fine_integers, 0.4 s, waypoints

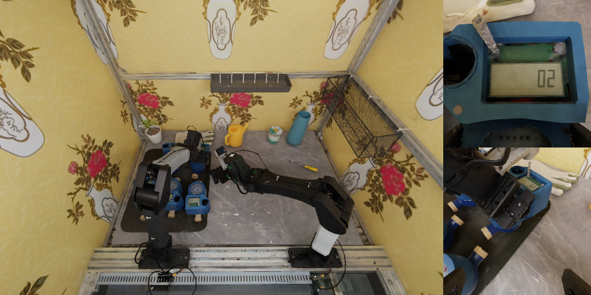R 341 83 174, 64 54 -55, 61 -79 -6, 87. L 461 199 92, 50 -7 -86, -17 -99 -1, 86. Camera -138 65 883, 65 1 -76, 0 -100 -1
34123,8290,17446,-23717,-7690,-12383,8724,46118,19886,9246,29915,-2583,8147,8627

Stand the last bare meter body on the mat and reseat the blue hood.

34113,8262,17431,-23810,-7622,-12359,8840,46118,19886,9046,29904,-2564,8230,8840
